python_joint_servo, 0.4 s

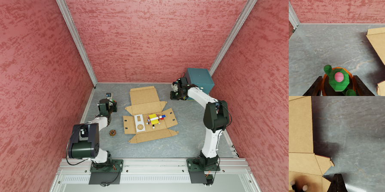R joints 13 116 94 -41 -13 9, 473 -158 112, 38 31 -87, 18 -95 -26, 0. L joints 4 85 34 23 3 1, 414 320 121, 88 -1 -47, 0 -100 1, 52. Camera -130 85 869, 64 -2 -77, -1 -100 2
right.servo_j([0.227, 2.024, 1.644, -0.717, -0.228, 0.161])
right.gripper.move(0.000)
left.servo_j([0.064, 1.484, 0.602, 0.401, 0.057, 0.021])
left.gripper.move(0.052)

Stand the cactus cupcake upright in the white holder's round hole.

right.servo_j([0.227, 2.024, 1.644, -0.717, -0.227, 0.161])
left.servo_j([-0.147, 1.304, 0.476, 0.345, -0.152, -0.090])
left.gripper.move(0.049)
